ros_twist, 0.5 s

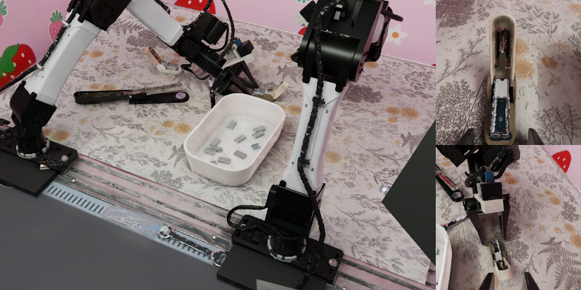R 416 -166 162, 23 86 -46, 97 -21 10, 26. L 419 -44 17, 6 -87 -48, -100 -8 1, 47. Camera -535 -444 795, 65 34 -69, 45 -89 -2

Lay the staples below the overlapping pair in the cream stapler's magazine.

right_twist: {linear: {x: -0.023, y: 0.006, z: 0.019}, angular: {x: -0.14, y: 0.23, z: -0.24}}
right_gripper: {position: 0.025}
left_twist: {linear: {x: 0.017, y: 0.090, z: 0.076}, angular: {x: 0.04, y: 0.03, z: 0.24}}
left_gripper: {position: 0.047}
